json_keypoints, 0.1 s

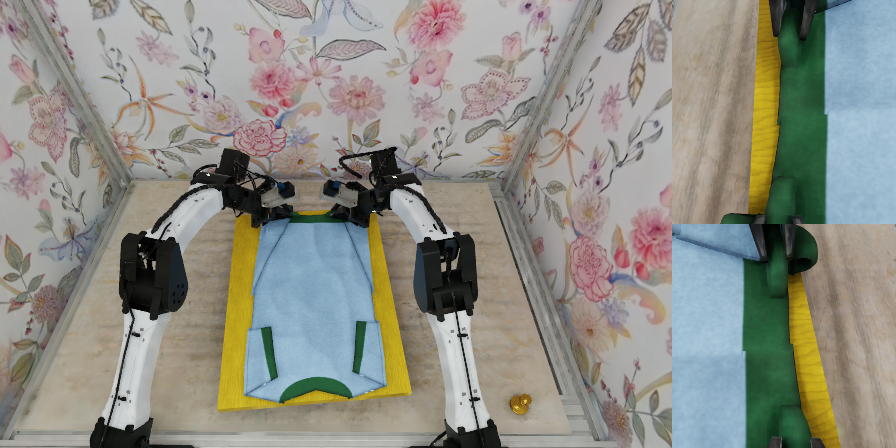R 549 -63 103, 23 74 -63, 96 -9 25, 12. L 548 59 102, 22 -74 -63, -97 -8 -25, 11. Camera -133 -64 877, 64 0 -77, 0 -100 0
{"right": {"points": [521.5, -151.7, 178.6, 533.6, -61.5, 98.8, 564.8, -64.3, 106.9]}, "left": {"points": [520.7, 148.0, 177.5, 532.5, 57.8, 97.7, 562.5, 60.3, 105.4]}}

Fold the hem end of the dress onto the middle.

{"right": {"points": [513.8, -152.8, 200.2, 531.7, -62.0, 122.6, 558.5, -64.3, 131.2]}, "left": {"points": [512.0, 148.1, 200.9, 529.3, 58.0, 122.3, 555.7, 60.2, 130.5]}}
